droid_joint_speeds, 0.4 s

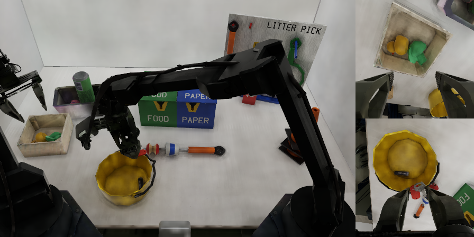R joints 62 34 -9 -4 70 -42, 219 124 108, 2 -9 -100, 95 30 -1, 34. L joints 29 22 9 -12 75 2, 342 437 136, -13 -29 -95, 53 -83 18, 65. Camera -257 -6 697, 72 1 -70, 1 -100 0

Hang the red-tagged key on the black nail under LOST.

[-0.27, -0.31, 0.42, 0.14, -0.34, 0.10, 0.58, 0.00, 0.00, 0.00, 0.00, 0.00, 0.00, 0.00]
